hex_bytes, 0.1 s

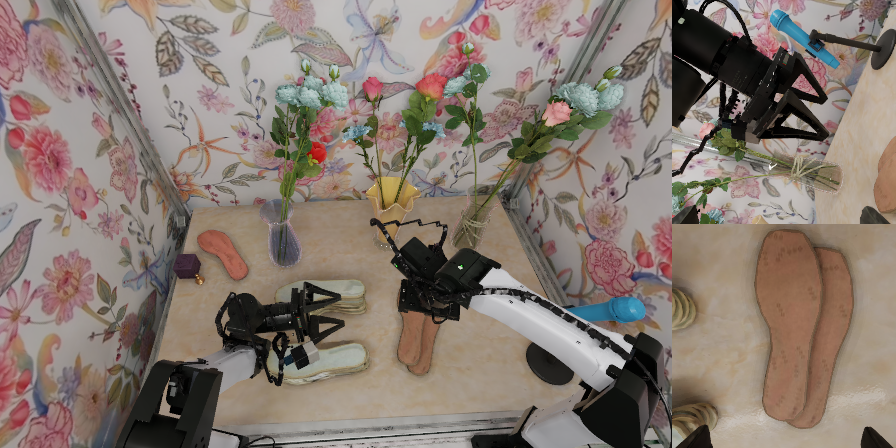R 182 696 355, 3 95 32, 98 3 -17, 75. L -12 656 320, 100 -5 7, 7 97 -23, 80. Camera 883, -2 76 65, 100 2 0

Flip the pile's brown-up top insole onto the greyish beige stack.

7FC7FC8027FA7F27FF31E7FF8057FC7FC8097F3222
